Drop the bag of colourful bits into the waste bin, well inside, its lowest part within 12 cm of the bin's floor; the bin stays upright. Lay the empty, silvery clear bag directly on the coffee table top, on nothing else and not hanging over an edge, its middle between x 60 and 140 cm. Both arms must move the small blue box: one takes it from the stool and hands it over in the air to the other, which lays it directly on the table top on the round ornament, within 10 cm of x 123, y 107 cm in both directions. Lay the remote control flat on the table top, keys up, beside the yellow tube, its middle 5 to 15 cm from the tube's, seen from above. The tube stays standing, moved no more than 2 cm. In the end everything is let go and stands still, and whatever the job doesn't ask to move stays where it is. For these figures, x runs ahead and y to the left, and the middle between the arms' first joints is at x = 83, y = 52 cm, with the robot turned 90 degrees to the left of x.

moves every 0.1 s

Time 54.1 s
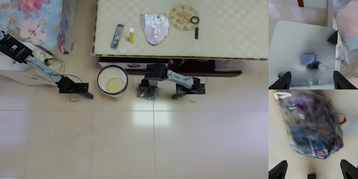C578 R537823318503600500518500598091 L262718375441581498491496599073

L493536489495496497500
L494535489495496496500
L495533489495496496500
L495532490495496496500
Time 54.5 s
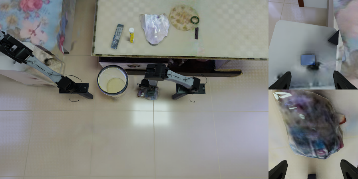C578 R537823318503600500518500598091 L262720375441581497490496599073

L495532490495496496500
L496527491496497497500
L497515494498498499500
L498503498
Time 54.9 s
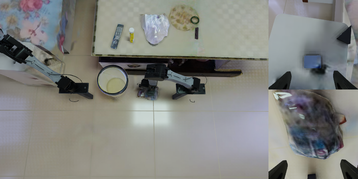C578 R537823318503600500518500598091 L261727372444582492487500599073

hold
hold
hold
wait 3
R497509504499499500500
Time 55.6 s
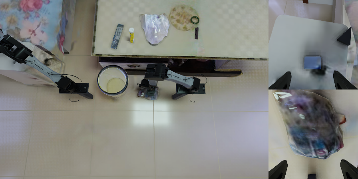C578 R537824318502600500518500598091 L261727372443582492487500599073

R495519509499498500500
R496528509499497499500
R500531509500497498500
R502528505500497498500
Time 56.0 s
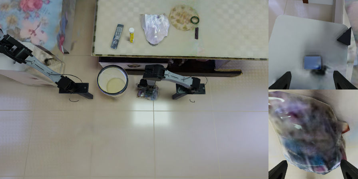C578 R534833320502600500516500599091 L261727372443582492487500599073

R503523503
R503518503
R502514503
R502510503
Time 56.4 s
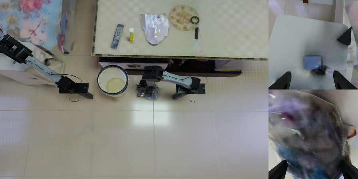C578 R534839320503600499515500599092 L261727372443582492487500599073

R503507503
R503504503
R503502503
R504502503
R504502503
R504502503
R504502503
R506502503500492499500
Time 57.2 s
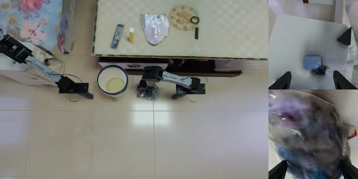C578 R534839320502600499514501599092 L261727372443582492487500599073

R508501503500484499500
R511502503500477499500
R514502503500473499500
R519502503501471498500
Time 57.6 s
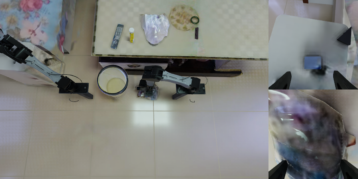C578 R532839320500600498497502600092 L261727372443582492487500599073

R522503502501470496500
R524503502501470495500
R524503502501470496500
R524503503501470496500
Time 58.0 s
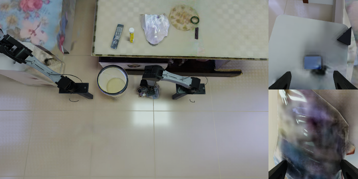C578 R535839320499600499466501594092 L261727372443582492487500599073

R524504502501469496500
R523504502501469496500
R523503502501469496500
R524503503501470496500
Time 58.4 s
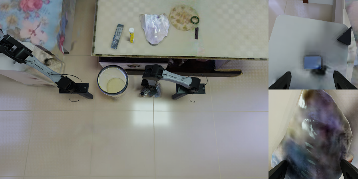C578 R538840321499600499441501581092 L261727372443582492487500599073

R524503503501470497500
R524503503501470497500
R524503503501469496500
R524503503501469496500
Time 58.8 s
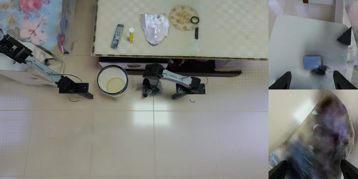C578 R540841322499600499421500561092 L261727372443582492487500599073

R523502504502469496500
R524502503502469496500
R524502503501469496500
R524503503501469496500
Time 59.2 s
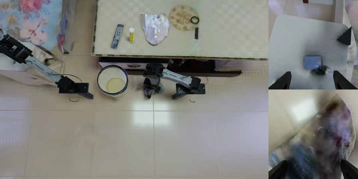C578 R543841323498600499407499536092 L261727372443582492487500599073

R524502504501469496500
R522502502501477496500
R519502501501485496500
R517502500501492496500
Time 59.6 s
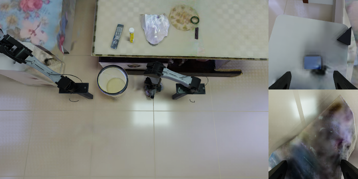C578 R545841324498600499401498517092 L261727372443582492487500599073

R516502500501495496500
R500500500500500500500
hold
hold
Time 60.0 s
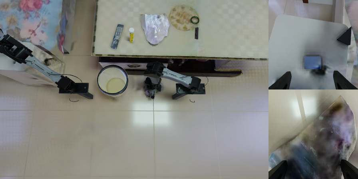C578 R545841324498600500401498515092 L261727372443582492487500599073

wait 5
R500497500
R500495500
R500490500
R499485501
R496476501
R491468502
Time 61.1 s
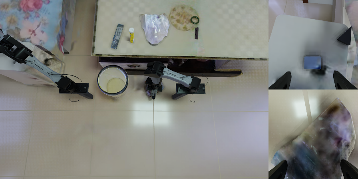C578 R547839323500600499401500515092 L261727372443582492487500599073

R486454495505505502500
R485444486509511501500
R488451476513516502500
R489462472515521503500
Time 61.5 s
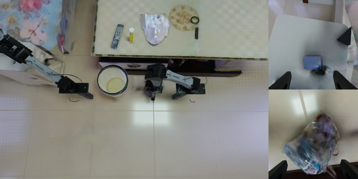C578 R545824317500600507402498522092 L261727372443582492487500599073

R496473473516525505495
R496477476516528508495
R495479478516528512493
R492480480516528516495
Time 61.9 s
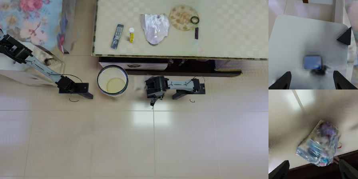C578 R547820306499598522409490540084 L261727372443582492487500599073

R490482481516527518493
R491484482515527520495
R491488483515526522493
R493492484515524522494
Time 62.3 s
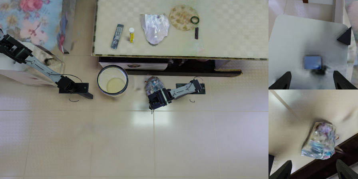C578 R547817299489592537422469554075 L261727372443582492487500599073

R492500487516523522491
R494507490517522522494
R497511494518521522490
R496512495519519522493
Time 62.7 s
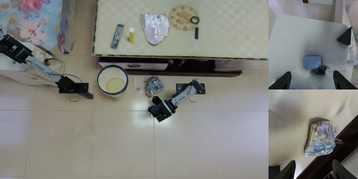C578 R548821295485584553436451559064 L261727372443582492487500599073

R495507496519518523491
R495503495518518525494
R495494493515517527500
R495489490512517529500
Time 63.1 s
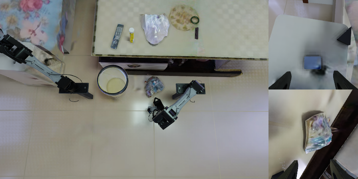C578 R551823294484565574457428554055 L261727372443582492487500599073

R496487488510516530500
R496489486509515531500
R496493489505510525500
R496500493502506519500
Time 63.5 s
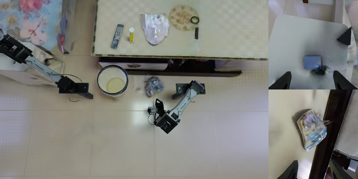C578 R551821291482554582482416552055 L261727372443582492487500599073

R496503496501503513500
R497504497502501509500
R498504497503500507500
R497504496503499506500
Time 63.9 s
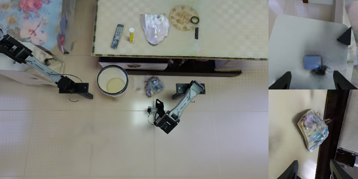C578 R551824291482553583491415552055 L261727372443582492487500599073

R496504496502499506500
R496501497502499505500
R496498497502498504500
R496497497502497503500
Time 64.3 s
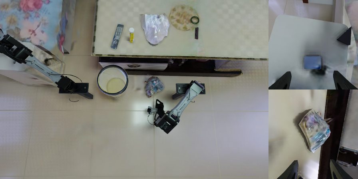C578 R551826291482552584494415552055 L261727372443582492487500599073

R496496497502497502500
R497496497502497502500
R497496497502497502500
R497497498502497502500
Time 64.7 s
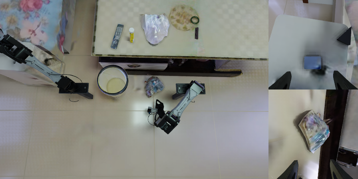C578 R551825290480551584495414551055 L261727372443582492487500599073

R497498499
R498499500
hold
hold
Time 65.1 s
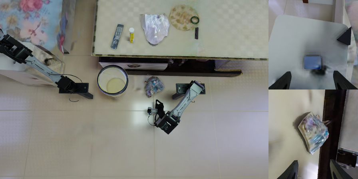C578 R550825290479550584495414550055 L261727372443582492487500599073

hold
hold
R496509511500504500500 L499509499
R492517522499509501500 L497518499499501500500
R491519527500510501500 L498522498
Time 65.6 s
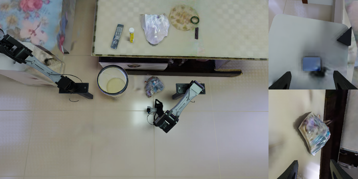C578 R549828293482550585498414550055 L260729373442581493487499599073

R489522531500512501500 L497525497
R486525528499512502500 L495531497497501498500
R486522523499510502500 L496532496496501497500
R488522525499506501500 L497533494496501497500
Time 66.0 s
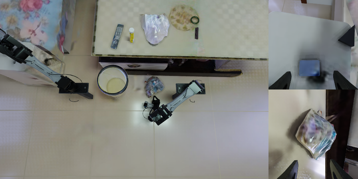C578 R546835301492550586507414550055 L259733374442581494487499599073

R490522524 L497529494497501497500
R492519523 L497523494497500498500
R495513522501499497500 L497521494497500498500
R494509520501498497500 L498521495497501497500
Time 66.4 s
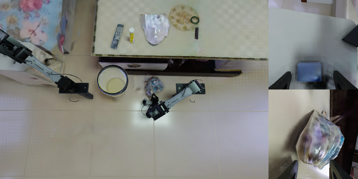C578 R544842309493551586510415551055 L258738373442581493487499599073

R494506516501498498500 L499520494497501497500
R496504516501499497500 L499518494498500498500
R498502515501499497500 L499515495498500498500
R500502515501499497500 L500513495498500498500
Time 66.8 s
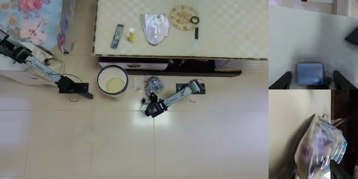C578 R542844312492551586510415551055 L258740373442581493487499599073

R502501515501499497500 L500512496498500498500
R503501515501500496500 L500512496498500498500
R504501515500500496500 L500511496498501498500
R504501513500501497500 L500508497
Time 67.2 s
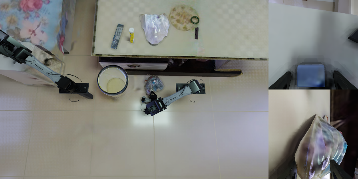C578 R542845315491550586509414551055 L258741372443581492487500599073

R505500510500501496500 L500506498
R503500507500501497500 L501505498
R503500506 L501505498
R503500505 L501505498
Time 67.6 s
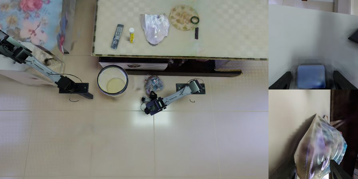C578 R542845316491550586508414550055 L257741372442581492488501599073

R503500505 L501505499
R503500505 L501505499
R502500503 L501505499
L501505499
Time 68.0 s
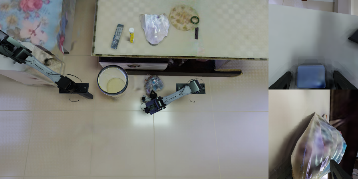C578 R543844317493549587507414550055 L257741372442581493488501599073

L501505499
L501505499
L501504499
R499498501 L501505499
R498496502 L501505499
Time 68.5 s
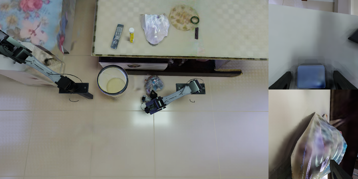C578 R543845317492550587507414550055 L257741372442581493488501599073

R497496503 L501505499
R493497503498501501500 L501505499
R491498502 L501505499
R490499502 L501504499
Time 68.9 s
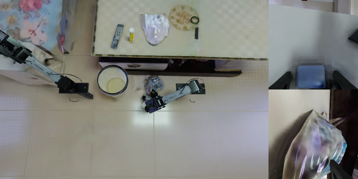C578 R544845319493550586506414550055 L257741372442581493488501599073

R490500502499501502500 L501505499
R490501503 L501505499
R491501502498501502500 L501505499
R492501501498501502500 L501505499
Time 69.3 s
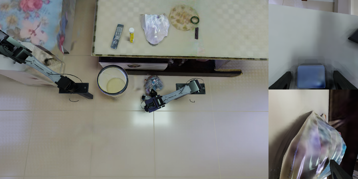C578 R542844320492549587507414550055 L257741372442581493488501599073

R495501500 L501505499
R496502499498502501500 L501505499
R496502499498502501500 L501505499
R496502499498502501500 L501505499
R496502499498502501500 L501505499
R496502499498502501500 L501505499
R494500499497503502500 L501505499
R493497499497503503500 L501505499
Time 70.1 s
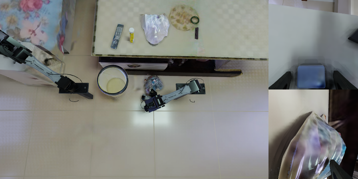C578 R542844321492549587507414550055 L257741372442581493488501599073

R492498499497503502500 L501505499
R491499498497503502500 L501504499
R490501497497503503500 L501505499
R488502496497503504500 L501505499
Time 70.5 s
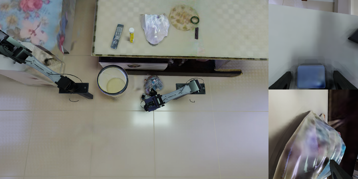C578 R542844321493550587508414550055 L257741372442581493488501599073

R486503496497503504500 L501505499
R485504496497503504500 L501505499
R486505496497503504500 L501505499
R489505496497502504500 L501505499
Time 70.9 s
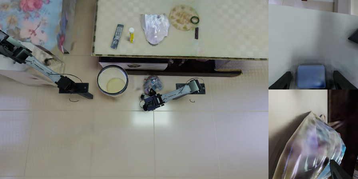C578 R540844322494549587509414550055 L257741372442581493488501599073

R491505495497502504500 L501505499
R494504495497501503500 L501505499
R494504495497501503500 L501505499
R494504496497501502500 L501505499
R494504496497501502500 L501505499
R495504496497501502500 L501505499
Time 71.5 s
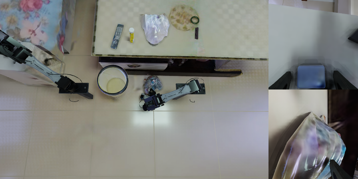C578 R540844321494550587510414550055 L257741372442581493488501599073

R496503496497501502500 L501505499
R497503497 L501505499
R497503497 L501504499
R496500497 L501505499
R495498497498502501500 L501505499
R494498497498503501500 L501505499
R492499497498504501500 L501505499
R490501497498504502500 L501505499
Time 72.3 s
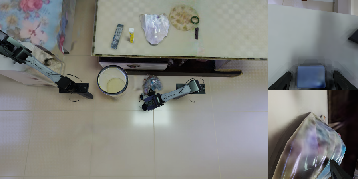C578 R538844321495550586512414550055 L257741372442581493488501599073

R491503497498504502500 L501505499
R494504497498503502500 L501505499
R498505499499503501500 L501505499
R503505500 L501505499
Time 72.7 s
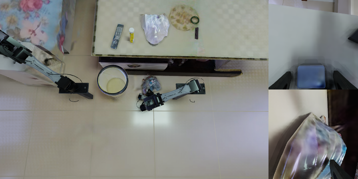C578 R534844320496551586515415551055 L257741372442581493488501599073

R506505500 L501505499
R508505501 L501505499
R508505501 L501505499
R508505501 L501505499
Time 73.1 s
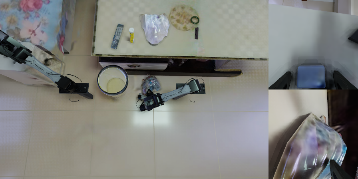C578 R534844320496551586515415551055 L257741372442581493488501599073

R508504501 L501505499
R508504501 L501505499
R508504501 L501505499
R507502501 L501505499
R506500501499502498500 L501505499
R505500501499502497500 L501505499
R503501501499503497500 L501505499
R502503501500503497500 L501505499
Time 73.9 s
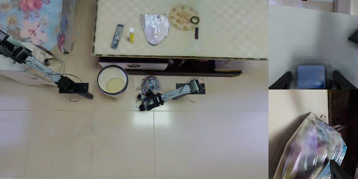C578 R534844320499551586515415551055 L257741372442581493488501599073

R501504501 L501505499
R501506501 L501505499
R501506502500501499500 L501504499
R502505502 L501505499
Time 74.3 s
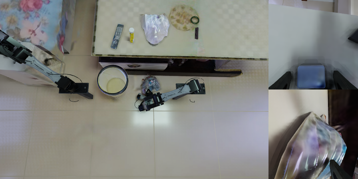C578 R533844320500550586514414550055 L257741372442581493488501599073

R504505502 L501504499
R505504501 L501505499
R505504501 L501505499
R505504501 L501505499
R505504501 L501505499
R505504501 L501505499
R505504501 L501505499
R504501501 L501505499
R503499501 L501505499
R502499501 L501505499
R501500501 L501505499
R500501501500501498500 L501505499
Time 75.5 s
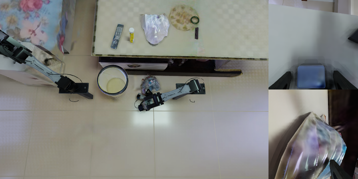C578 R532844320501550587514414550055 L257741372442581493488501599073

R499502501 L501505499
R498504501 L501505499
R501505501 L501505499
R503505501 L501505499
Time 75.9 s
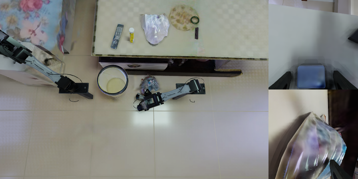C578 R530845320501550587515414549055 L257741372442581493488501599073

R504504501 L501505499
R505504501 L501505499
R505504501 L501505499
R506504501 L501505499
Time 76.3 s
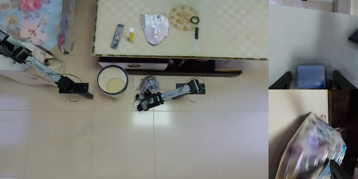C578 R530845320501550587515414549055 L257741372442581493488501599073

R506504501 L501505499
R506504501 L501505499
R506504501 L501505499
R505506500 L501505499499500499460
R505509498 L501505499499500499460
R505509498 L502504498499499499460
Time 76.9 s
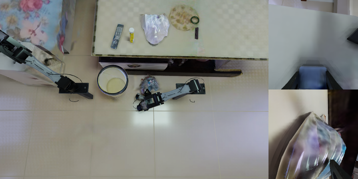C578 R530845320502549587513413548055 L257741373442581493488500599043

R505511497499501500492 L502504497499499498460
R506513495499501500492 L502504498499499499460
R506513495498501500485 L501503499499499499460
R507512495497501500487 L501503498
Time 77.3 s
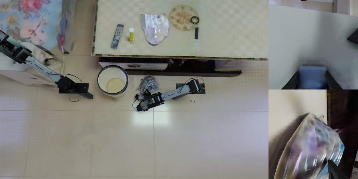C578 R529845321502547588513412546048 L257741373442581493488500599043

R508512495496501500460 L501503499
R508512495496501500460 L501503499
R508512495496501500460 L501503499
R508512495496501500490 L501503498
R509512495496501500490 L501503499
R509512495496501500490 L501503499
R509512495496501500490 L501503499
R509512495496501500490 L501503499
R509512495496501500490 L501503498
R509512495496501500490 L500503498
R509512495496501500490 L501503499
R509512495496501500490 L501503499
R509512495496501500490 L501503499
R511511493494502500490 L500500498
R513510492492503500490 L500497498499499500490
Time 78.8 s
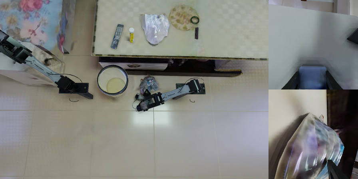C578 R529845321501546589513412546047 L257741373442581493488500599043

R513504492492503500490 L500491499
R512499492492503500490 L500486499
R510491493493504500490 L499479500
R506483493493503500490 L497472502
